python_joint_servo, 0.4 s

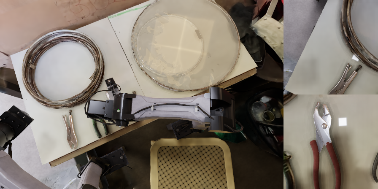R joints 61 95 77 -60 15 63, 200 54 122, 30 6 -95, -4 -100 -8, 68. L joints 30 76 87 -74 3 4, 260 373 257, 41 18 -89, 42 -91 0, 80. Camera 70 10 796, 19 -9 -98, -42 -91 0
right.servo_j([1.067, 1.659, 1.350, -1.042, 0.254, 1.093])
right.gripper.move(0.068)
left.servo_j([0.518, 1.324, 1.527, -1.295, 0.054, 0.073])
left.gripper.move(0.080)

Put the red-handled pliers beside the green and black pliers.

right.servo_j([1.032, 1.557, 1.442, -1.229, 0.368, 0.988])
right.gripper.move(0.069)
